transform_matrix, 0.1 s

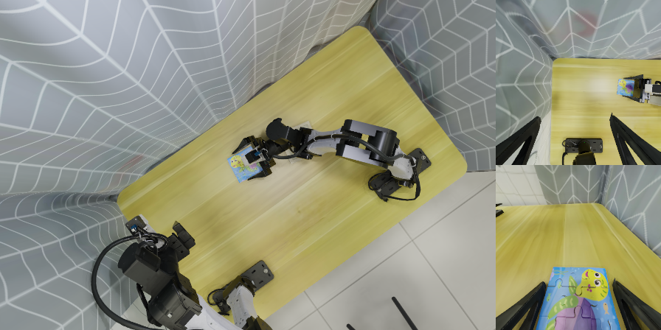R 315 84 12, 10 93 -36, 99 -11 -1, 91. L 273 351 304, 47 -1 -88, 0 -100 1, 92. Camera 257 98 1237, 4 -2 -100, -58 -81 -1
right matrix: 0.045 0.994 0.103 0.315 0.358 -0.112 0.927 0.084 0.933 -0.005 -0.360 0.012; gripper: 0.091
left matrix: 0.883 0.002 0.470 0.273 0.007 -1.000 -0.008 0.351 0.470 0.011 -0.883 0.304; gripper: 0.092

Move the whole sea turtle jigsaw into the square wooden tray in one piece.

right matrix: 0.052 0.994 0.098 0.314 0.361 -0.110 0.926 0.082 0.931 -0.013 -0.365 0.012; gripper: 0.092
left matrix: 0.882 0.002 0.472 0.273 0.006 -1.000 -0.008 0.351 0.472 0.010 -0.882 0.304
